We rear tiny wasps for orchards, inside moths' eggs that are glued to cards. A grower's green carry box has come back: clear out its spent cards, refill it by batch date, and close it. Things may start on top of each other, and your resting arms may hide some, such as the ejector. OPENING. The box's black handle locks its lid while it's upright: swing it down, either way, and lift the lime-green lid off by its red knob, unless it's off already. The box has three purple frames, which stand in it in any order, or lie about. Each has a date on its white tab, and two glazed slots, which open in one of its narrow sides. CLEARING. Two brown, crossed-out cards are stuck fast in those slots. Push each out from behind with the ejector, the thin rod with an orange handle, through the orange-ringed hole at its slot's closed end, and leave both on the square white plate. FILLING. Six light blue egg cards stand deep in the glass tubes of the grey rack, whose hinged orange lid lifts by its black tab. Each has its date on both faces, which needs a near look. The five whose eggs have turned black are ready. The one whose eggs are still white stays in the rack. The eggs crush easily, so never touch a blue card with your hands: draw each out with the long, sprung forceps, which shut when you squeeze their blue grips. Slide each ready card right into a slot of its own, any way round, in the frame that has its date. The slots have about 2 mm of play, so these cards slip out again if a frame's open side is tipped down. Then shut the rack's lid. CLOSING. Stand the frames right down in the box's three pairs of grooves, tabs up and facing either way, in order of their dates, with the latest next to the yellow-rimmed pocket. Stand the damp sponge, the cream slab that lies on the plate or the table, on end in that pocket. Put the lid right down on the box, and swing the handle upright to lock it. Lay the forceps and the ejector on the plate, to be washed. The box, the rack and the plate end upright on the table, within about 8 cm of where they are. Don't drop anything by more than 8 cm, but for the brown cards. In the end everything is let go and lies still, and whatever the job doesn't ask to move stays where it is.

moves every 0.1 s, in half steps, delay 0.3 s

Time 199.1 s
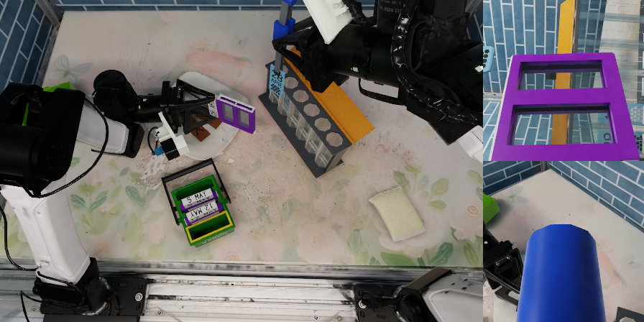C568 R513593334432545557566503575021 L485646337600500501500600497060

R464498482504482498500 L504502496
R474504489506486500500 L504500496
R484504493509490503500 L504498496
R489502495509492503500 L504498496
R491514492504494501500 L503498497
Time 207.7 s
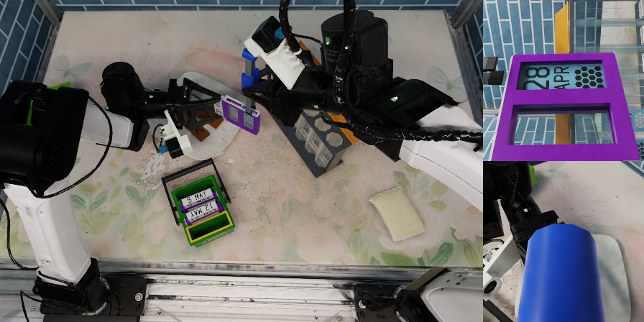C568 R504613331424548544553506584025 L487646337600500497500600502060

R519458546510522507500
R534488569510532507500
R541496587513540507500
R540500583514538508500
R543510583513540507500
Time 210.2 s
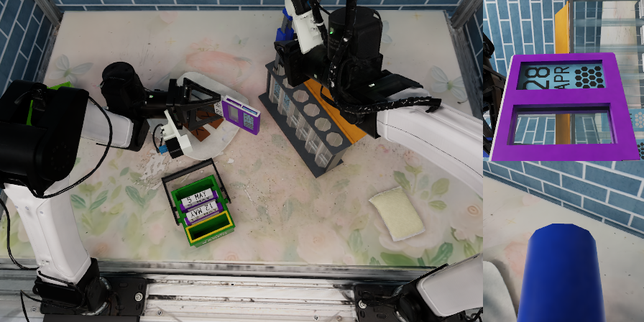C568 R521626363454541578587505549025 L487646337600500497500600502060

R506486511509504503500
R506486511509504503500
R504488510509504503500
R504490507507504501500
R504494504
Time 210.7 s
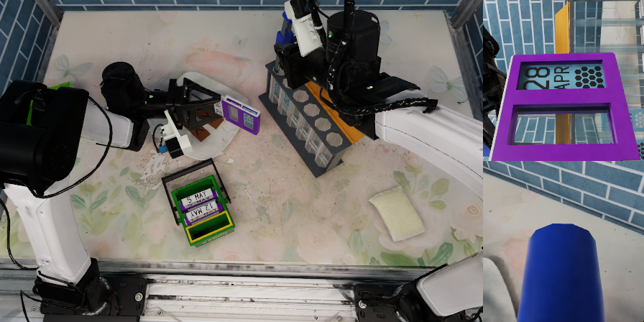C568 R522627363454541579587505549025 L487646337600500497500600502060

R503496503
hold
hold
hold
hold
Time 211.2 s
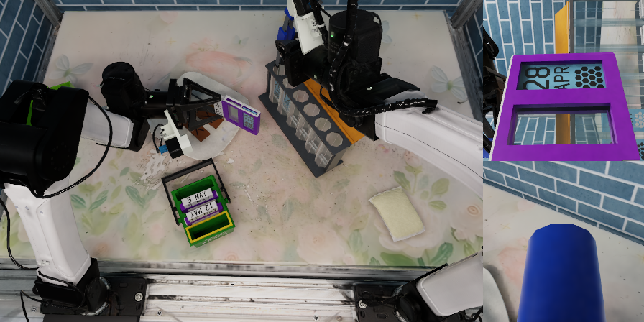C568 R522626364455538581588504547025 L487646337600500497500600502060

R499516501496500499500
R497528503493500496500
R497542506490500496500
R497546506490500496500
R497544503490500496500
R497540503490500496500
R497538503491500497500
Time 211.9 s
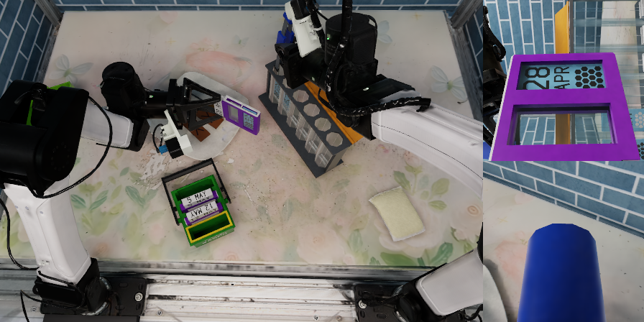C568 R522631365456542579588504547025 L487646337600500497500600502060

R499536501491500497500
R499530501491500497500
R499518501
R497516500
R499516501496500499500
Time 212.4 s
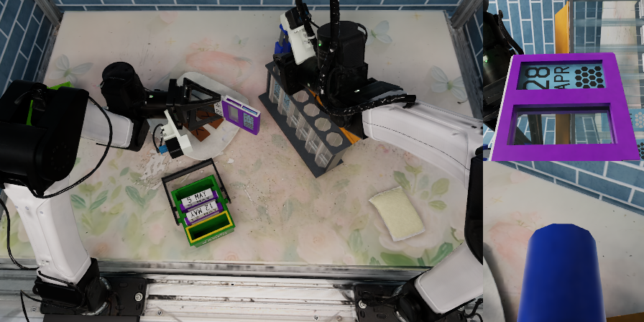C568 R522639365457547577588504547025 L487646337600500497500600502060

R499518501
R499520501494500497500
R497518500
R499510499
R499504499
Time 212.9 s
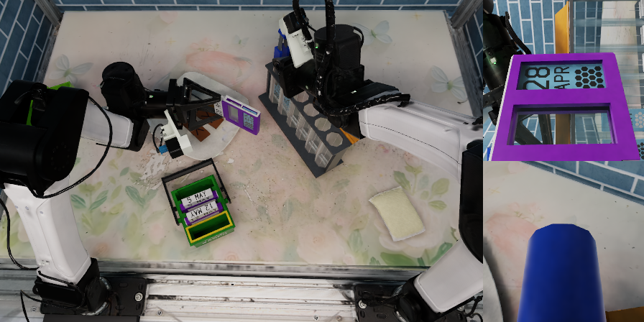C568 R522642365458549576589504546025 L487646337600500497500600502060

hold
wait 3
R497502500497498500494
R497502500497498500494
R499502499497498500495
hold
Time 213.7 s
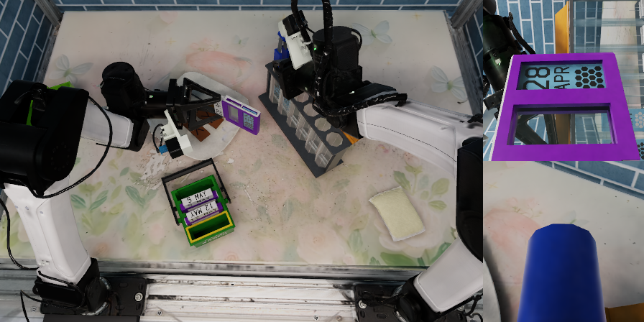C568 R522643365458550576589504546024 L487646337600500497500600502060

R499498501
R499496501
R500484500504500501500
R501470499509498503500
R504460496509498503500
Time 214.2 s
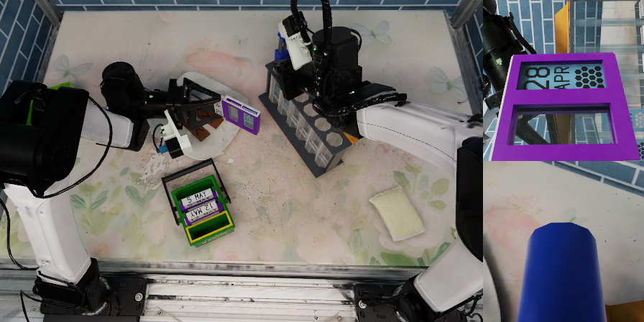C568 R522644365458551575589504546021 L487646337600500497500600502060

R504448493509498503500
R503434491507498504500
R503418491506498503500
R500404494509498503500
R500396497510498504500
R501400496509498503500
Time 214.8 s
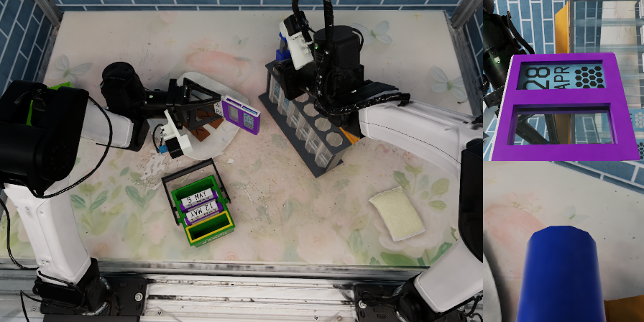C568 R523642364459552575589505546021 L487646337600500497500600502060

R501406493507498501500
R501408493507500501500
R503408491509498503500
R503406491509498503500
R501406490507498501500
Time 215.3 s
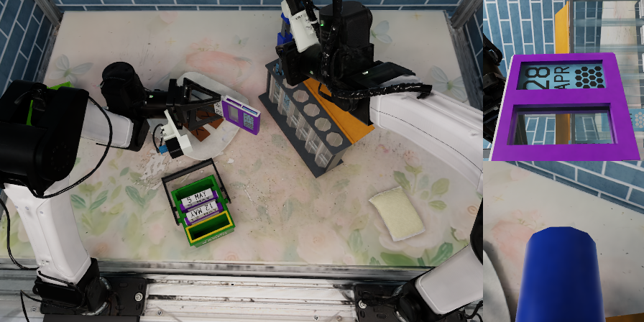C568 R522630365458552575589505546021 L487646337600500497500600502060

R501404487507498501500
R500402483507496501500
R485396466507486501500
R468390450506478500500
R458392440507472501500
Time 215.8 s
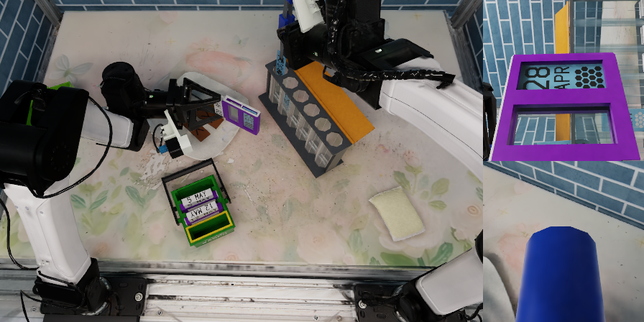C568 R522619365458552575589505546021 L487646337600500497500600502060

R452400432507468501500
R452420432507468501500
R459436436506470500500
R453440430506466500500
R445434422508462500500
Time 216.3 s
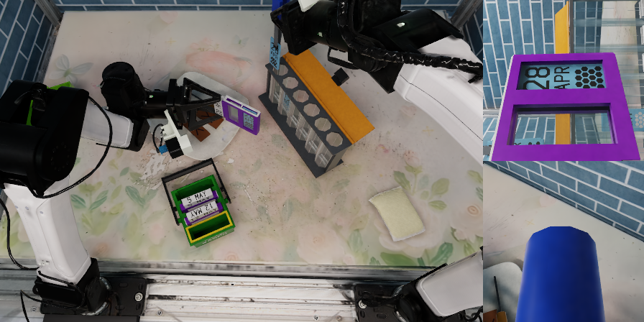C568 R516605359449551569582506556021 L487646337600500497500600502060

R446430423510464501500
R445428419511462503500
R446430420513462504500
R452436426513464504500
R453448433513468507500
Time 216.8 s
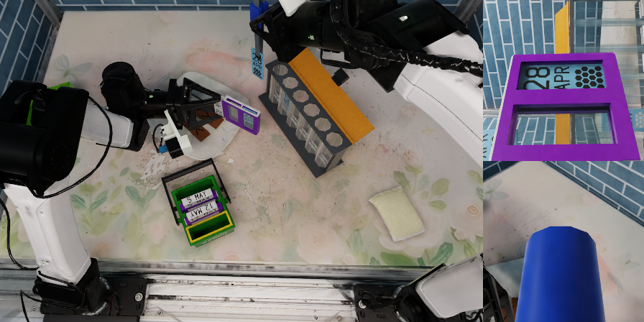C568 R506601349438553558571506570021 L487646337600500497500600502060

R459458441514472508500
R472462454513480507500
R484476465514486505500
R491490475514490505500
R494492480513492507500
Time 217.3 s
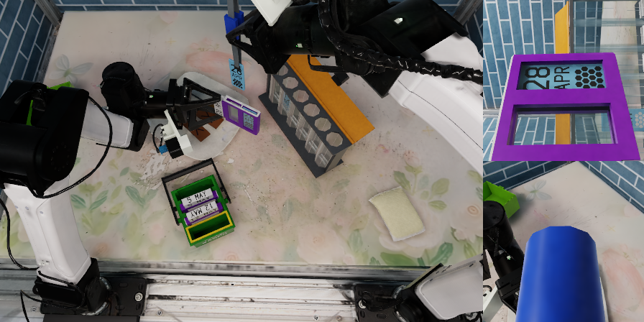C568 R498597341428551547558506581021 L487646337600500497500600502060

R493490482511492505500
R493482485513492507500
R494482483511494505500
R495488482511494505500
R497488480510494504500
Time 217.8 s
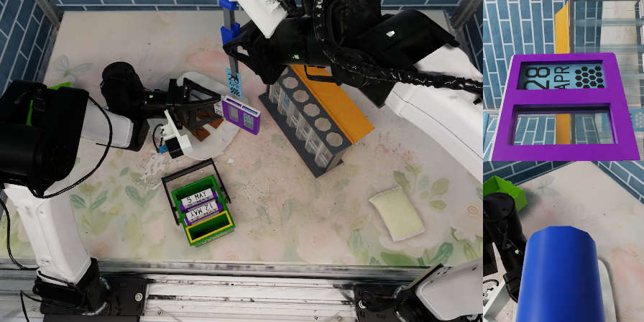C568 R497601340428551546557506582021 L487646337600500497500600502060

R497486480510494504500
R495478482511494505500
R495476482511494505500
R495476482511494505500
R497476483510494504500
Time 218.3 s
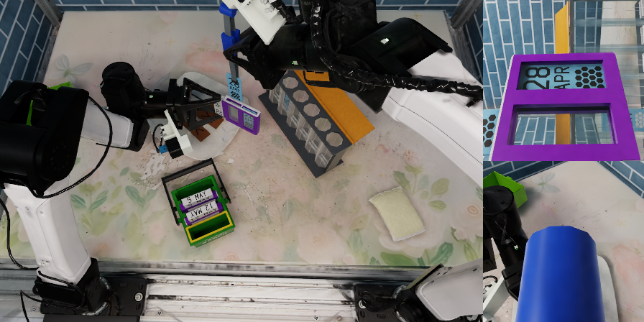C568 R497603339428552546557507582021 L487646337600500497500600502060

R497476483510494504500
R495476485510494504500
R496482490507496504500
R497492497
hold
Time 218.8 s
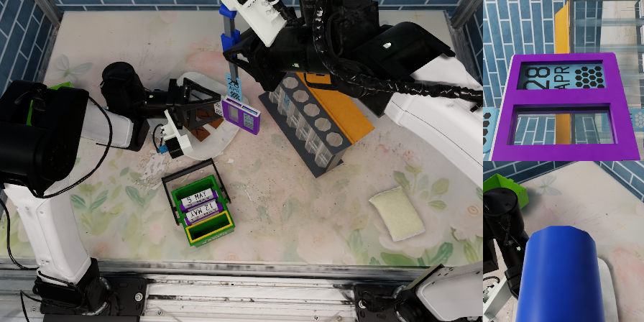C568 R497602338427550546556505583021 L487646337600500497500600502060

R500506503
R501506501
R501506501
R501504501
hold
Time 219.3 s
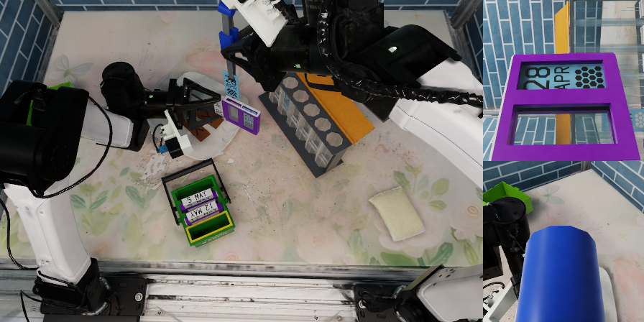C568 R497600337425547546554504584021 L487646337600500497500600502060

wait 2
R503498500501500501500
R503494497504498507500
R507498493504498507500
R511496488504498507500
R510484493504500507500
R507478498506500506500
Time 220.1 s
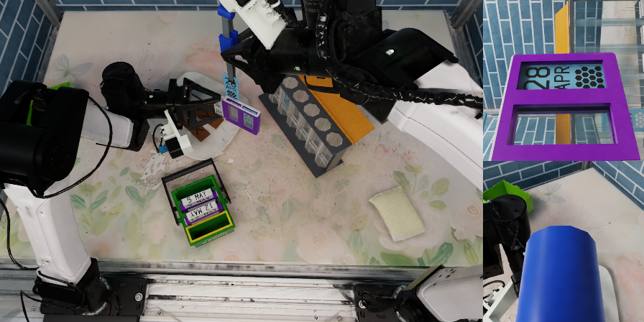C568 R496602336425548545554504584021 L487646337600500497500600502060

R504480501504500504500
R504486501
R504494504
R502500507499502501500
R500508508
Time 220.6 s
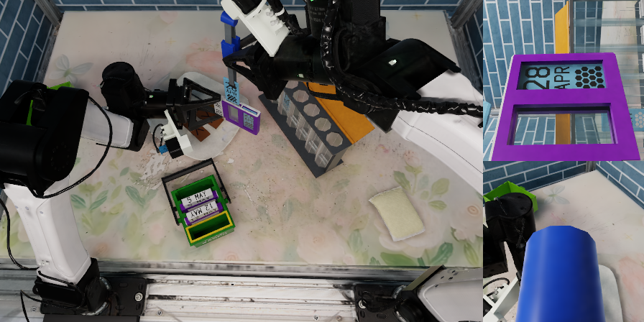C568 R497602335423546545553504585021 L487646337600500497500600502060

R497516509496502499500
R496522510
R495528511493502496500
R495532514493502496500
R493536516493502496500
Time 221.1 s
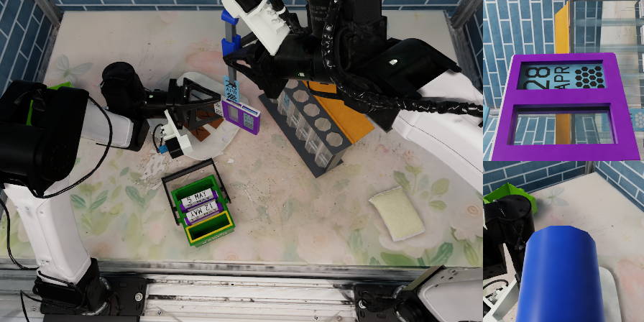C568 R497601335423545546553504585021 L487646337600500497500600502060

R493542516494502497500
R493544513
R495550511497502500500
R496550510
R497550509499502501500
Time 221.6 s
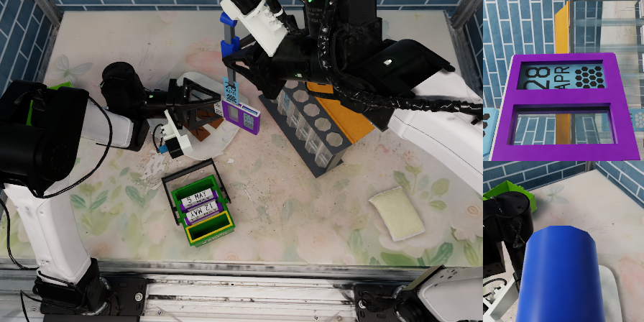C568 R497604336423546545553504585021 L487646337600500497500600502060

R499542507
R499532507
R500524506
R499518504
R500522503497500500500
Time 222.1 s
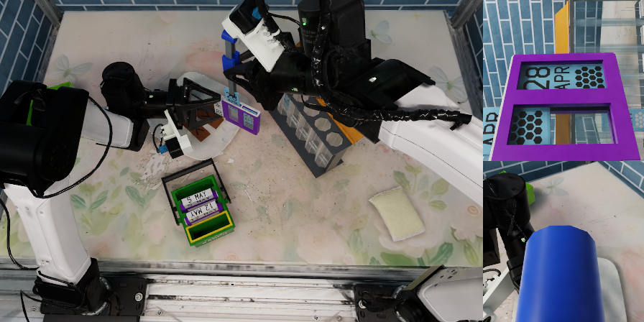C568 R497613336424546545553504585021 L487646337600500497500600502060

R501524501
R501526501
R501524501496502499500
R500518500
R500512500
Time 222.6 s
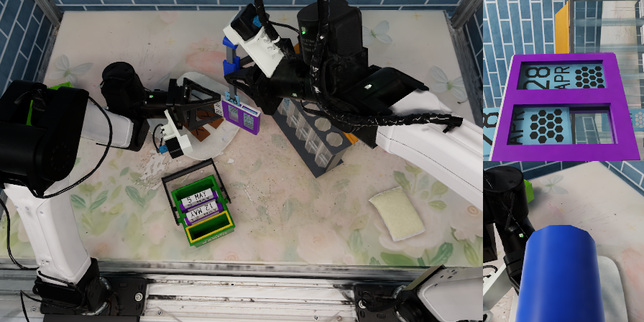C568 R497615336423545546553504585021 L487646337600500497500600502060

R500510500
R501510501
R500510503
R501510501
R500510500
R500510500
R500508503
R500506503
R500506503
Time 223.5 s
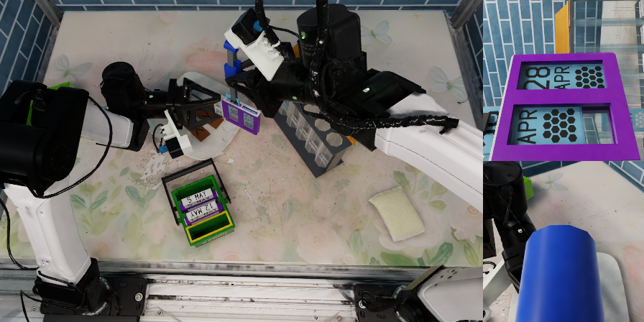C568 R497616336424546546553504585021 L487646337600500497500600502060

R499506501
R499504501
R499506501
R501504501
hold
hold
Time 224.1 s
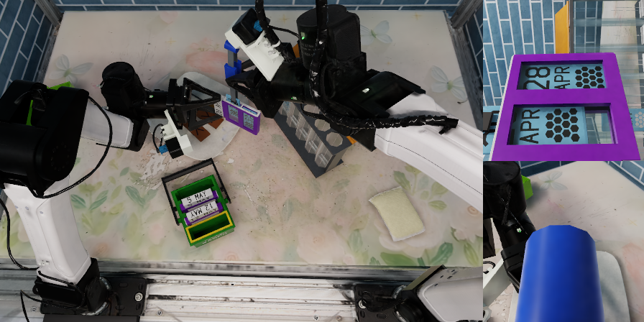C568 R497617336424546546554505584021 L487646337600500497500600502060

hold
R499500499500498500504
hold
hold
hold
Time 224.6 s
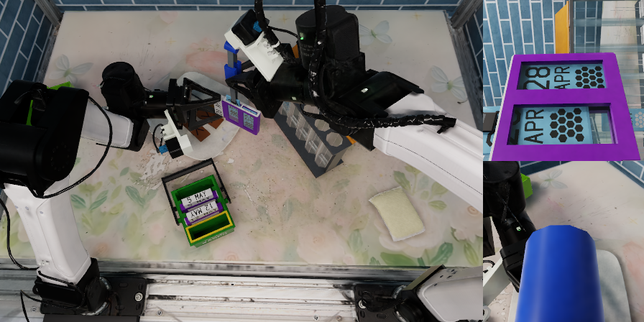C568 R497617336424546546554505584022 L487646337600500497500600502060

hold
hold
hold
hold
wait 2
R501482499499500499500
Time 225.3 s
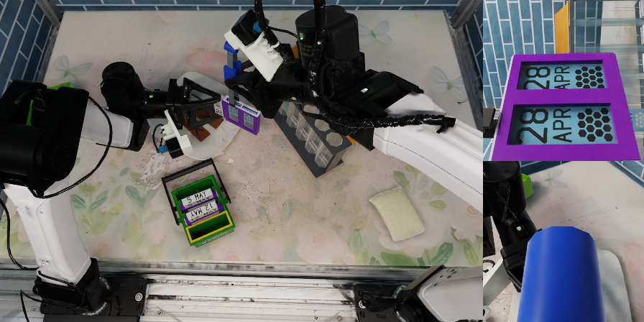C568 R497617336424546545553506584025 L487646337600500497500600502060

R501468499
R503448500
R501434501
R499426501500502500500
R499424501499504501500
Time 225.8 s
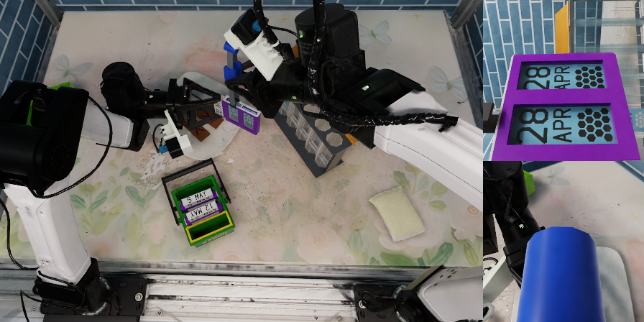C568 R497615336424548544553507584025 L487646337600500497500600502060

R500446500 L491496486487492505490
R503476500 L481494471473484510490
R504500498494504497500 L471478450465478516490
R504500501496504499500 L465468441465476519490
R503494503 L469482457472480518490
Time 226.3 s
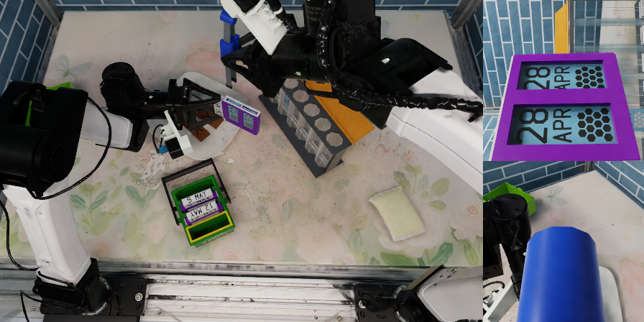C568 R497603337423546545553506584025 L486646335600502499498600497060

R502490504 L471498455465478522490
R500488506 L472514451457478528490
R499492507490514504500 L468512438451474534490
R495498509477526506500 L466504434453476538490
R490508507468532508500 L466510434451476542490
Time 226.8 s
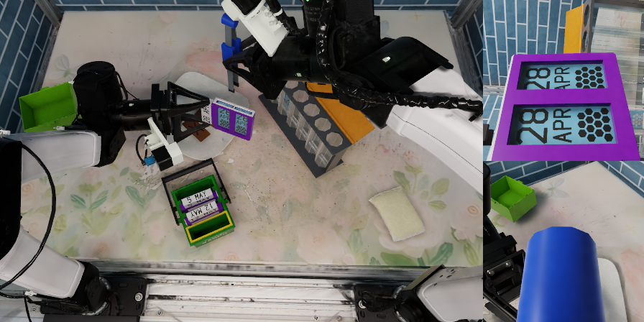C568 R497604336424548545554507584025 L481635325598513512489598483060

R486516503463536509500 L468520436449478545490
R487526505461538509500 L469514440454478548490
R489530506461540509500 L473508438461482549490
R489532506461540509500 L475502440467484549490
R489532506461540509500 L473498447471486550490
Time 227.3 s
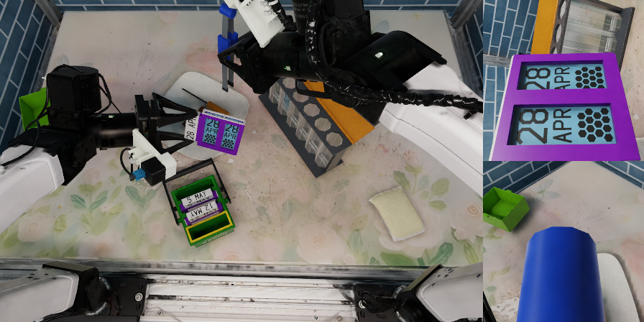C568 R495605337430552549567523571025 L475629315589539524472588461060

R490534504461540509500 L474498452477486553490
R490534504461540509500 L474496455481488554490
R489536503461540509500 L474496458484488554490
R489538503461538509500 L472494462487488554490
R490542502461538509500 L474494467491488553490
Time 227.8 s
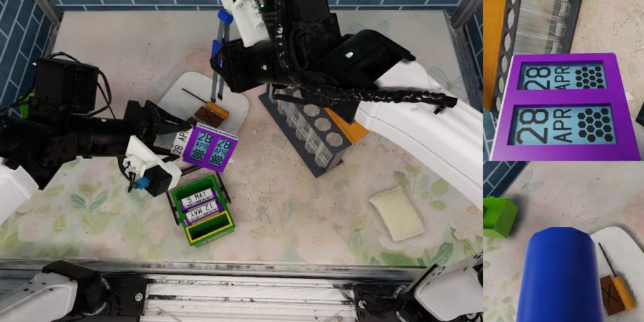C568 R492611338439561551579541546025 L473625306570566525451571449060

R490544502461538509500 L474494469493488554490
R489544500461540509500 L475496474495488554490
R487544499461538509500 L477498478495490554490
R489546497461538506500 L478502482498492554490
R489548497461538506500 L478502485501492554490
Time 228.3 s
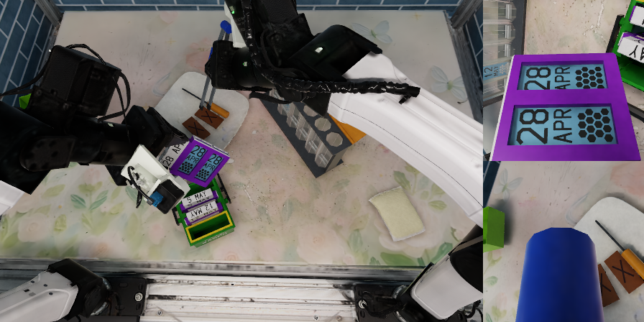C568 R489618339447570548583553515025 L472620299546585527433553448060

R490552496461538506500 L481500488505494555490
R490554496461538506500 L481498490508496555490
R491556495459538505500 L486500495510498554490
R490556496459538505500 L486500497512500553490
R490556493459538505500 L489504500514502552490
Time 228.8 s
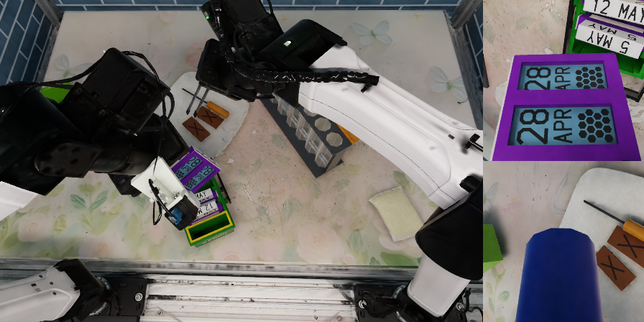C568 R485626339453578542579558482025 L472619295518593530419532451060

R490560490458538507500 L493506504517504552490
R488562489458536507500 L500510508517506549490
R487564488458536507500 L506512511517508546490
R487564488456534508500 L506522511513506535490
R486566486456534508500 L504530510510504527490
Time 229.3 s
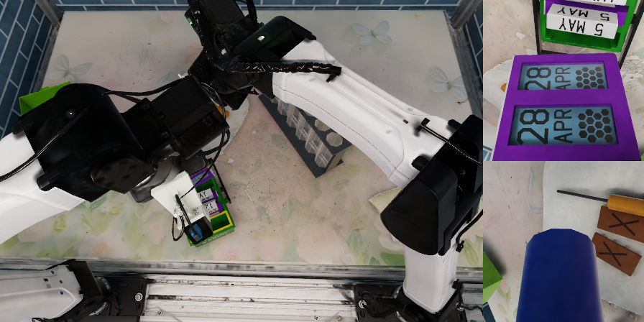C568 R482635341458584534568554451025 L475619294495592538410512458060

R488568486456534508500 L500536508507500518490
R490570487455536507500 L497548506503500514490
R490574487455536507500 L492556503500500514490
R487576488455534507500 L489554500499500516490
R491582489458534507500 L489538500500500514490
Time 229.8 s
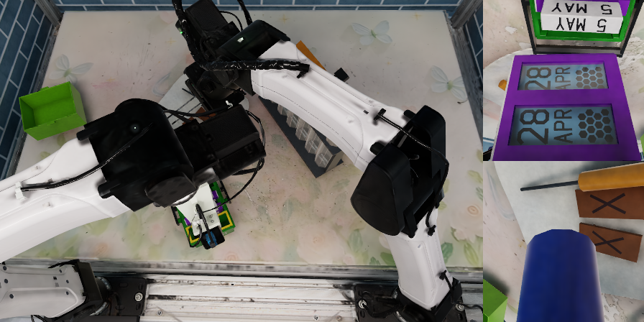C568 R478646341459588523551544426025 L478624294487589544408505462060

R494582492459532505500 L492522503500500511490
R500562492469522503500 L493512502502500510490
R500552494479514505500 L490510502500500511490
R503544494486508503500 L489512500500500514490
R503536494490504502500 L487512499500500514490
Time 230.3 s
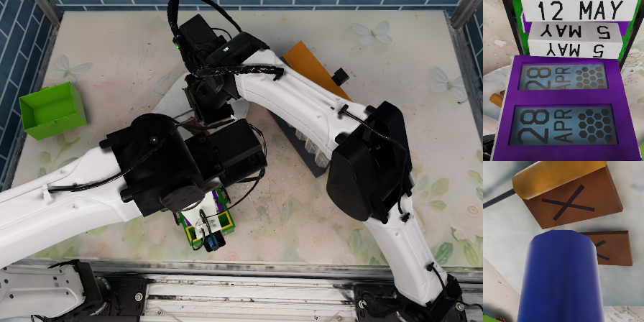C568 R475659340459590512532527409025 L478629294486589543408504462060

R508548491491502497500 L489512500500500511490
R511556488491500495500 L490510499499500510490
R512562487491498495500 L493504499499500507490
R512560487491498495500 L496502499
R512556487491498495500
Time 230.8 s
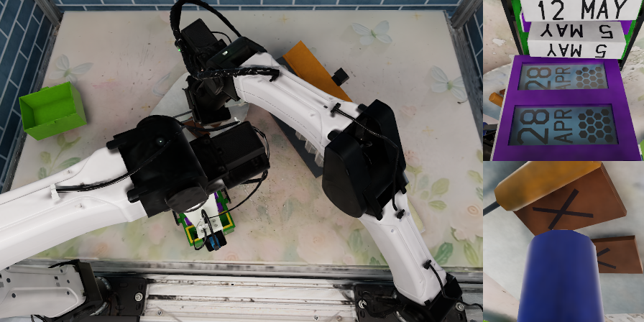C568 R473662341456589512527526407025 L477631294483588544408501462060

R512554487491498495500
R514552486491498495500
R515552484490498493500
R515548484490498493500
R515542487491498495500
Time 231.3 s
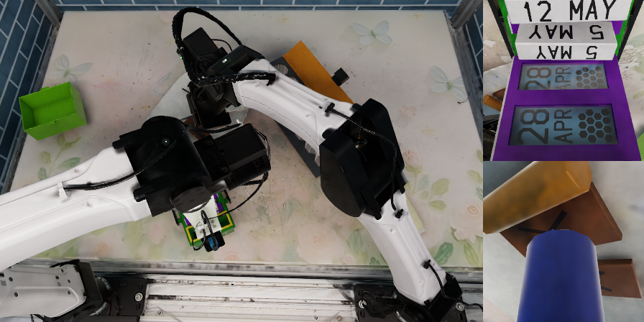C568 R473666341456589512527525407025 L476631294481588543408499462060

R517538486491498495500
R517534486491498495500
R515532484493498493500
R515532484493498493500
R514528486493498493500
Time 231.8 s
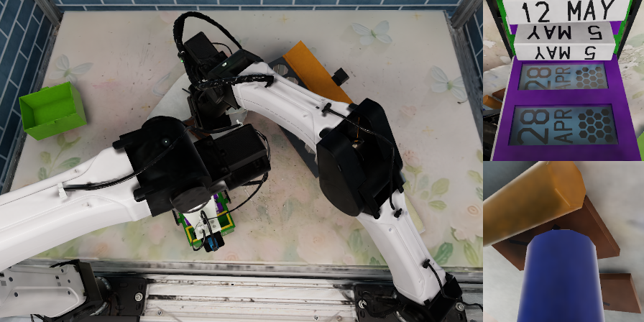C568 R473668341456589511527525407025 L476631294481588543408498462060

R508518491496498496500
R506510494
R504506496
R503504497
hold
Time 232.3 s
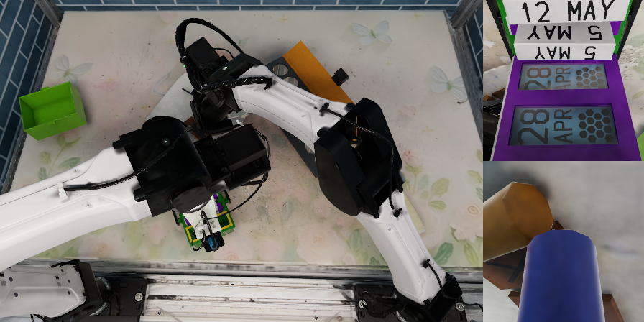C568 R475671340458590509527522406025 L476631294481588543408498462060

hold
L500504500
L497510500503500500490
L497512500
L497512500
L494510500
L496514502
L497518503
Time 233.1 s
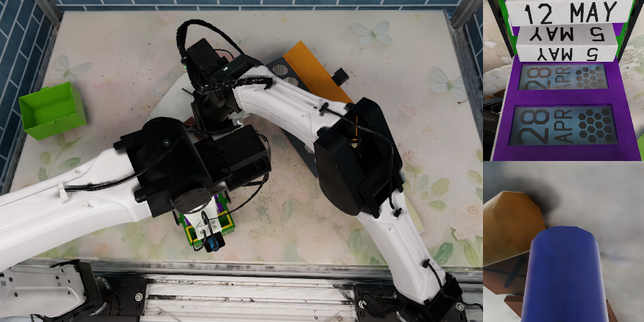C568 R475672340458591508528521406025 L477632294481588544407499462060

L499516501
L500516503
L500520503
L499518501
L499518501501500499490
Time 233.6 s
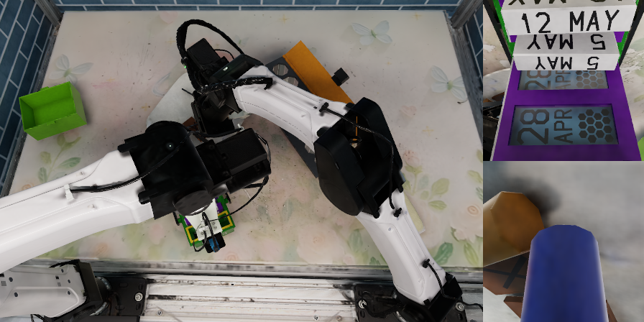C568 R475672339459591508528521406025 L477634294481588544408499462060

L500520503
L500518503
L501516501
L501518501
L501518501
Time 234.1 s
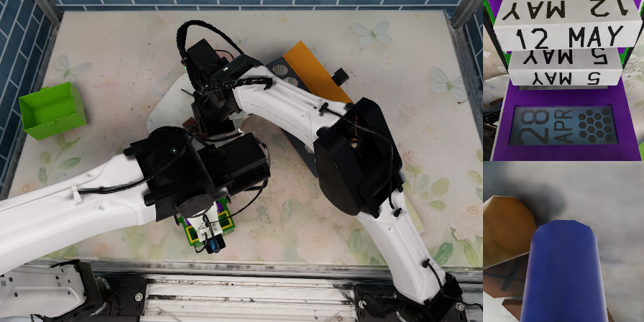C568 R475672339459591508528521406025 L476637294480588544408498462060

L501520501
L501520501
L501518501
L503518503
L503520503
